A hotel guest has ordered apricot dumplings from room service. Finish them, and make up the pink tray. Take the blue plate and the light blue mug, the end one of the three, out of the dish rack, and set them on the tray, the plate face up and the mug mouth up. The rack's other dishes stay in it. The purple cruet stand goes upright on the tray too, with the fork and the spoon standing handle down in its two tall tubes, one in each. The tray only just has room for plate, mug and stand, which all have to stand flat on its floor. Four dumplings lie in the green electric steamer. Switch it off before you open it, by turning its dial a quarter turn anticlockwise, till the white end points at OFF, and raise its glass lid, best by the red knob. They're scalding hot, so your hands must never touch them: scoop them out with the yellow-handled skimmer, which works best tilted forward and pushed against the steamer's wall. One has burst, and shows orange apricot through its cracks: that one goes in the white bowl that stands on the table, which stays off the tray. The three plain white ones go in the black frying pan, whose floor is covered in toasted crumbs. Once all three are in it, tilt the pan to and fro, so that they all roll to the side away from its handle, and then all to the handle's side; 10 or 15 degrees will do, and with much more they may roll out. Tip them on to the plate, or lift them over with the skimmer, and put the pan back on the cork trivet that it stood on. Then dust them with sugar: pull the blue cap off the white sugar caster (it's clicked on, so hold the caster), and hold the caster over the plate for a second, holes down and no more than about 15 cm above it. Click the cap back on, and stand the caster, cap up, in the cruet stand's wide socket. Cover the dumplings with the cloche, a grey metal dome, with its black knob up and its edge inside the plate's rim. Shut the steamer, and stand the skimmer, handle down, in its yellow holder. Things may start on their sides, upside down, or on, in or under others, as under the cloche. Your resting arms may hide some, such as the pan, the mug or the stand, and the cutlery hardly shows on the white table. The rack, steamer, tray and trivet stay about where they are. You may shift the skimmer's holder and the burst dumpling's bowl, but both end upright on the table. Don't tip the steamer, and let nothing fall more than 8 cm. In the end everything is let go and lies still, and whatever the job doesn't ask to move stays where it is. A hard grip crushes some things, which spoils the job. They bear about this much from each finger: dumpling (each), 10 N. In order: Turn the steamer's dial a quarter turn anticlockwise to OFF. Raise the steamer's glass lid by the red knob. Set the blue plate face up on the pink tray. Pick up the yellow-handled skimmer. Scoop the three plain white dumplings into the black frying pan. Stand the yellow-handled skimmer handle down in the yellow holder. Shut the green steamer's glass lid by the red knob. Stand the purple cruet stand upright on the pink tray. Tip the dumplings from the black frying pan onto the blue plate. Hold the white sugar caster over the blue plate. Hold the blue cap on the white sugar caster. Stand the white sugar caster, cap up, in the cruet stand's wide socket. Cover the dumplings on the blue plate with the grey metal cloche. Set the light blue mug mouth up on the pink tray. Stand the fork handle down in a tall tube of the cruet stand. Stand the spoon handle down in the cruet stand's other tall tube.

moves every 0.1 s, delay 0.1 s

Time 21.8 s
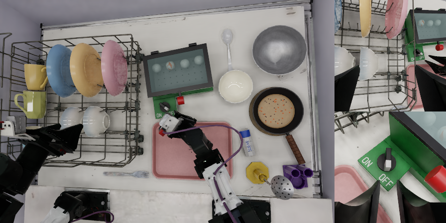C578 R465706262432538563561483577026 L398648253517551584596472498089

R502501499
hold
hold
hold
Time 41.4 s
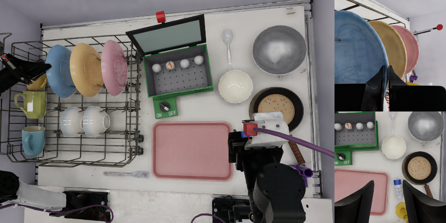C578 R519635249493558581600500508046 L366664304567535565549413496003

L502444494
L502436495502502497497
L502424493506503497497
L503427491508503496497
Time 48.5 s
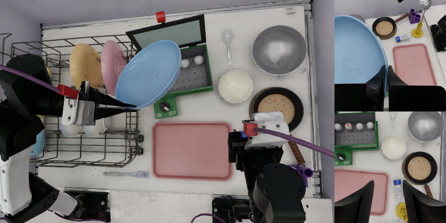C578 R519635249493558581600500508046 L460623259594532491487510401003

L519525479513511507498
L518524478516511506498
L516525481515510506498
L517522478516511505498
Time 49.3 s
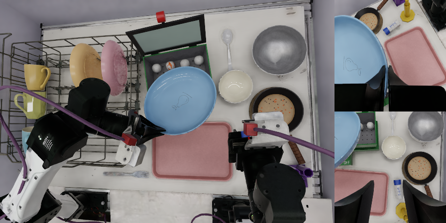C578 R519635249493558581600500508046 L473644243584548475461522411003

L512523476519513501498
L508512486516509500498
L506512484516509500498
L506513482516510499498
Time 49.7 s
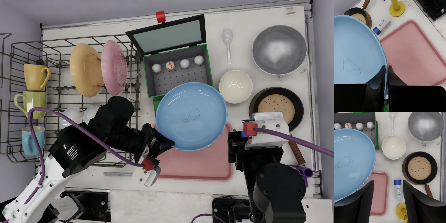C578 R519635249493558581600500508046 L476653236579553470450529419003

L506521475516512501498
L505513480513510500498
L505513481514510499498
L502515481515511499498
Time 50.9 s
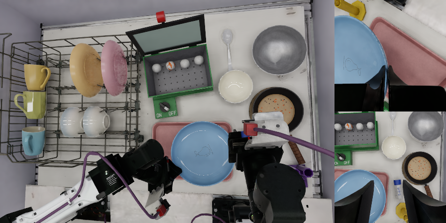C578 R519635249493558581600500508046 L475685212562567459424539448003

L505521501507502496498
L509523504507502494498
L508532504506501495498
L507527504505501496498
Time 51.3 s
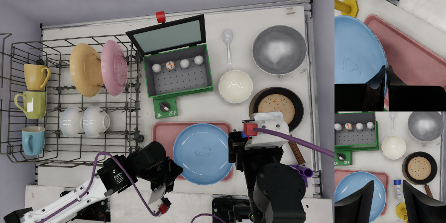C578 R519635249493558581600500508046 L475693212563567460424542451003

L507525504504500498498
L505524503
L502526501502500501498
L499525499
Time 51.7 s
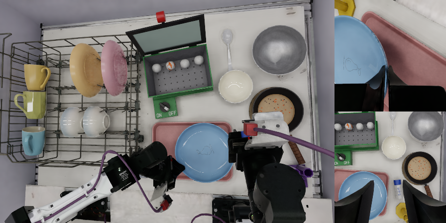C578 R519635249493558581600500508046 L476699213565566461425545452003

L500522499501500502498
L500518499501501502498
L500517499
L499517498500501503498
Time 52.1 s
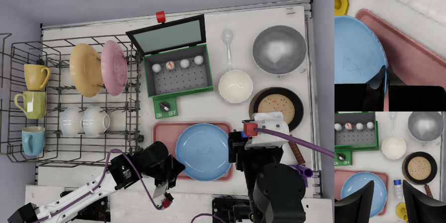C578 R519635249493558581600500508046 L476703213564566461425545452003

L498518498500500503498
L498517498500500503498
L498514498
L498511498
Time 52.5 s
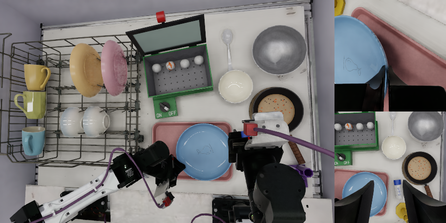C578 R519635249493558581600500508046 L475706212564566461425544451003

L499509498
L498509498
L498509498
L498509498
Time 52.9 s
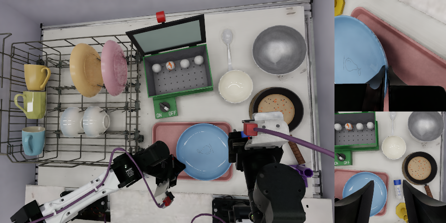C578 R519635249493558581600500508046 L475706213564566461425545452003

L498508498
L499506498
L499503499
hold
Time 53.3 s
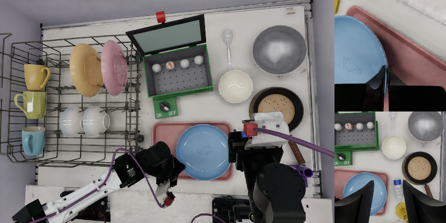C578 R519635249493558581600500508046 L475708212563568461424543452003

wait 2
L502504502501500499498
L504508503
L503514502
L502518501
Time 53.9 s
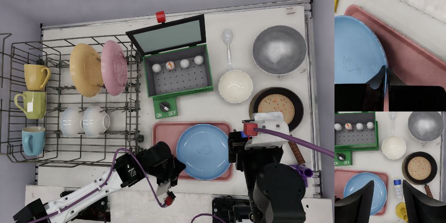C578 R519635249493558581600500508046 L475710212563568462424543452003

L500517500
L501515501
L502510501501500499498
L502507501
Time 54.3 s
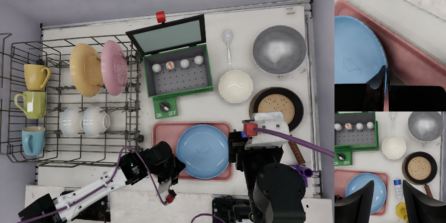C578 R519635249493558581600500508046 L474716212562568461423542452003

L502503501
L500503500
L500502500
L499502500
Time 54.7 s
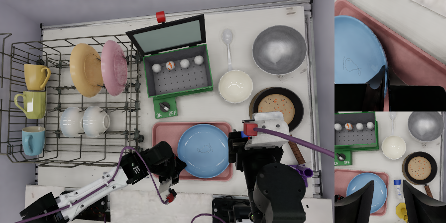C578 R519635249493558581600500508046 L475717212563568462424544452003

L499502499499500501514
L499502499499500501513
L499502499499500501512
L498503499
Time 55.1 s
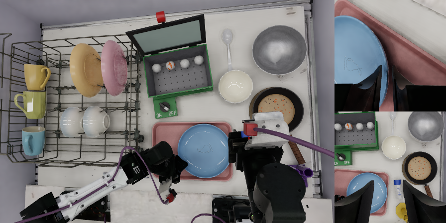C578 R519635249493558581600500508046 L475717212563568462424544452015

L498502499
hold
L492496500499501502500
L485493500498502503500
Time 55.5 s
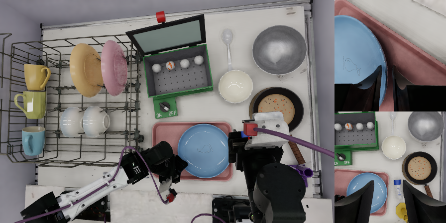C578 R519635249493558581600500508046 L475717212563568462424544452015

L485492500498502503500
L484484504498501501500
L483477509498499500500
L484473511499498499500
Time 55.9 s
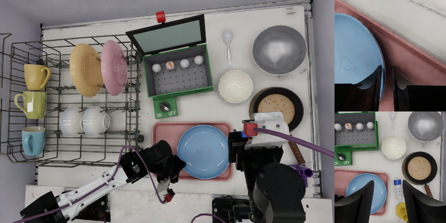C578 R519635249493558581600500508046 L472717213560570461422542454015

L488472511
L494475506500499497500
L498480503499500497500
L501482502499500497500
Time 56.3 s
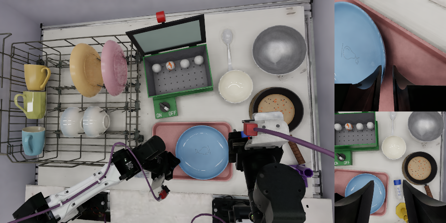C578 R519635249493558581600500508046 L468715215560570462422541452015

L501482502499500497500
L502482502499500496500
L502482502499500496500
L503483502500500496500
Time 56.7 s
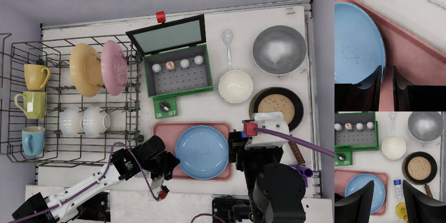C578 R519635249493558581600500508046 L468714215560570461422540452015

L504487502500500497500
L503493501
hold
L499502499
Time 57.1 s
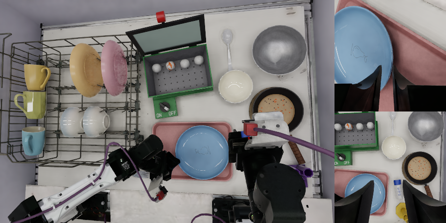C578 R519635249493558581600500508046 L469710216562568461423543452015

L499502500
L499502500
L499502500
L499502500
L499502500
L499502500
L499502500
L499502500
L508493505498492501525
L516484510496484502525
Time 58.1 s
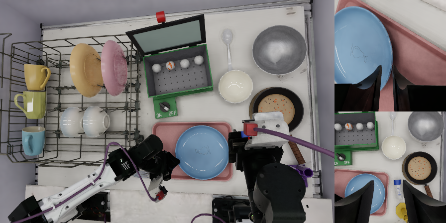C578 R519635249493558581600500508046 L469710216562568461423542452023

L533467513497481498517
L549450518500481493500
L559445514499480488500
L561447512496479486500
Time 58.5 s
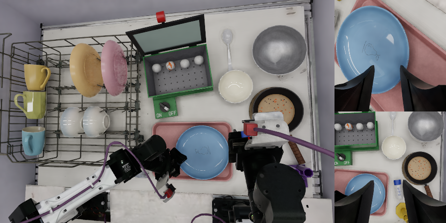C578 R519635249493558581600500508046 L479700219570564468433543439039

L555464507490478485500
L552475504487478484500
L550487501484479484500
L549497497482480484500
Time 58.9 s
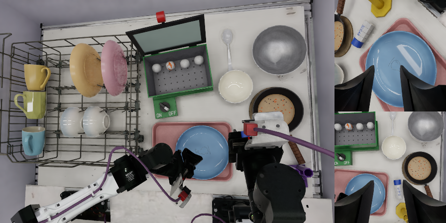C578 R519635249493558581600500508046 L493689219583551476451544425039

L546505495480481484500
L544507493480481483500
L544504494480481482500
L545500495481481481500
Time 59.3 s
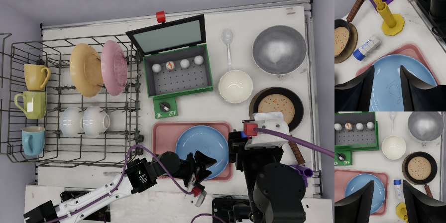C578 R519635249493558581600500508046 L503692216590538479465534413039

L545496495480480480500
L544495496480479479500
L542494496481480480500
L538492498483482480500
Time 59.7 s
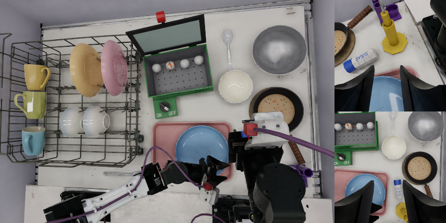C578 R519635249493558581600500508046 L515697212597523488484518403039

L534486500486484482500
L530482502490486483500
L525481502492488485500
L522484501494490487500
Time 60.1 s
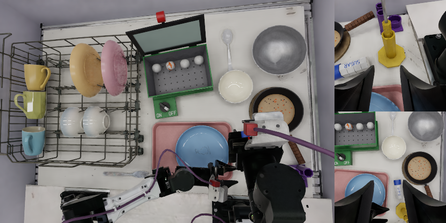C578 R519635249493558581600500508046 L522698210599513496495508400039

L518489500495492489500
L516492500496492490500
L515492499496493490500
L515492499496493491500
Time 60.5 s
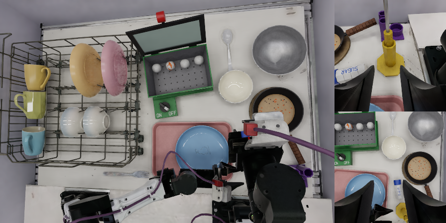C578 R519635249493558581600500508046 L525698209600509499499504400039

L515492499497494491500
L512491500498494492500
L509491501499495492500
L507491501499495493500
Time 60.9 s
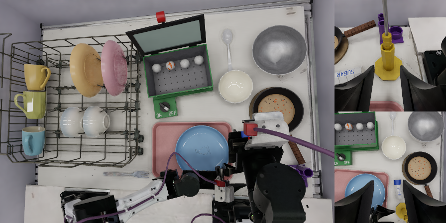C578 R519635249493558581600500508046 L527698208600507500500501400039

L507491501499495493500
L506492501499495494500
L506492501499496494500
L506493501500497495500
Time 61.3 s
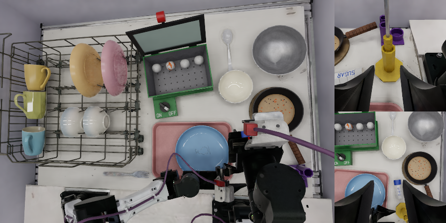C578 R519635249493558581600500508046 L528697209600505502502501400039

L504493501500498496500
L502494502500498497500
L501496501
L500498500
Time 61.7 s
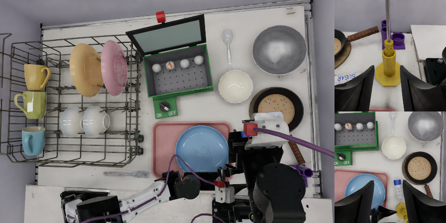C578 R519635249493558581600500508046 L529696209600501505505500400039

hold
hold
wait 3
L508505500500500502500
L515508501499499504500
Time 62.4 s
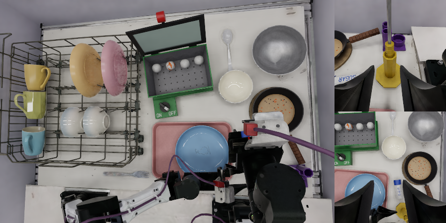C578 R519635249493558581600500508046 L529695209600500505505500400039

L525507501499498503500
L528510501499498504500
L524512501499498504500
L519513502499498505500
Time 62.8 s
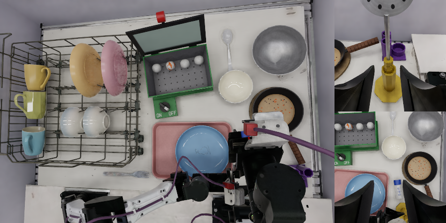C578 R519635249493558581600500508046 L539693209600497505505501400040

L512512503499498505500
L509509503499498504500
L505509502499498503500
L502510502499499504500
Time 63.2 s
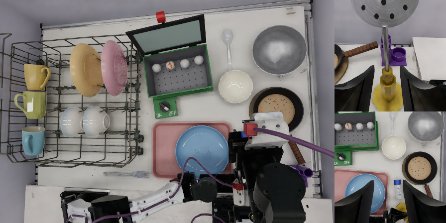C578 R519635249493558581600500508046 L542693209600498506506501400039

L500511501499499504500
L499510502499499504500
L499509502499499503500
L499509502499499503500
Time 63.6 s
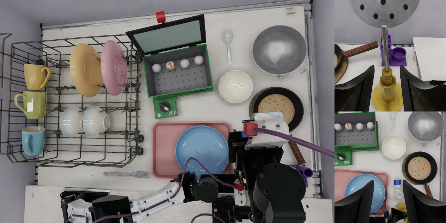C578 R519635249493558581600500508046 L543694209600498507507501400039

L500508501500499503461
L500507501500500502461
L500504501500500501476
L500503501500500501485
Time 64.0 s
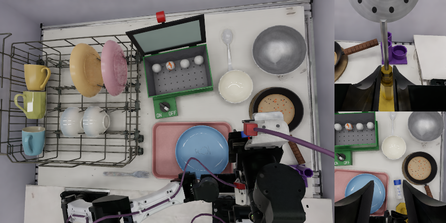C578 R519635249493558581600500508046 L543695209600500507507500400016

L499503501500500501485
L500503501500500501485
L499499500500500502490
L498496500499500504490
L498485500499500504490
L497473500499500504490
L497461500499500504490
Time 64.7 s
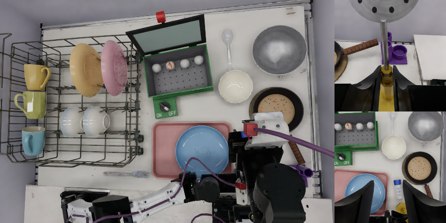C578 R519635249493558581600500508046 L543695209600503507507500400016

L497448500
L498434500501500498490
L498422500502500494490
L499425500502500491490
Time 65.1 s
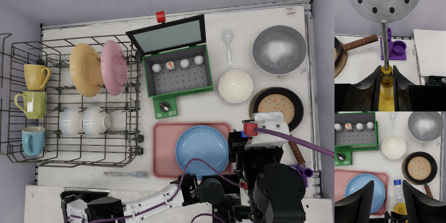C578 R519635249493558581600500508046 L542692209599512507507498400016

L500424500503500489490
L500426500503500488490
L500434500503500488490
L499438500503501488490
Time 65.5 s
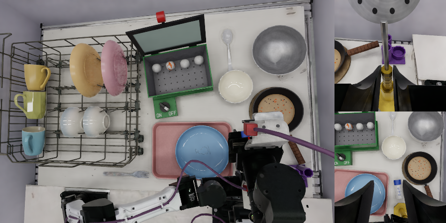C578 R519635249493558581600500508046 L543687209599512507508498400016

L499439500503501488490
L499439500503501488490
L499439500503500488490
L499439500503500487490
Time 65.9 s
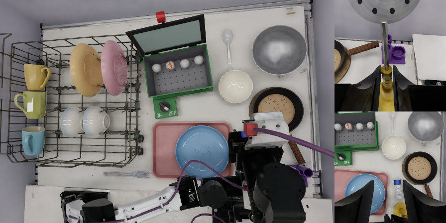C578 R519635249493558581600500508046 L542686209599512507508498400016

L499441500503500488490
L500451500503500489490
L501469500502500492490
L501493500501500497490
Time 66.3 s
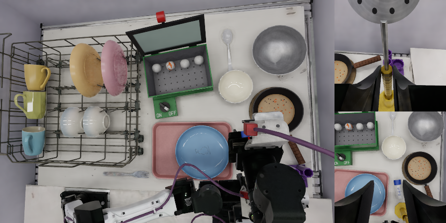C578 R519635249493558581600500508046 L543667209600499508508500400016

L500515500
L500523500499500505490
L500523500499500505490
L500522500499500505490
L500522500499500505490
L500522500499500505490
L500521500499500505490
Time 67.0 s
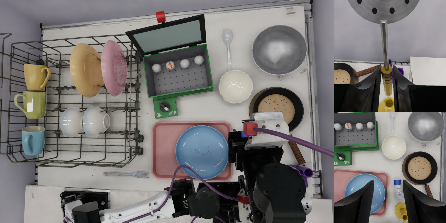C578 R519635249493558581600500508046 L543666209600497508508501400016

L500520500499500504490
L500515500499500503490
L500507500
hold
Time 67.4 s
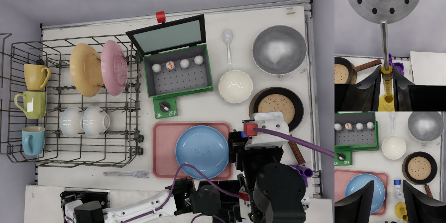C578 R519635249493558581600500508046 L543672209600501508508500400016

L500496500
L500496500
L500496500
L500496500
L500496500
L500496500
L500496500
L500496500
L500496500
L488487502497500495490
L476477503494499490490
L476475504493499489490
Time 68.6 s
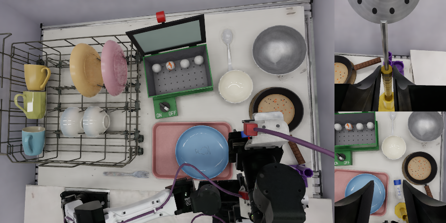C578 R519635249493558581600500508046 L540675209600503508508498400016

L470461505493498486490
L464459509492498487490
L454463510491497488490
L465462509493498488490
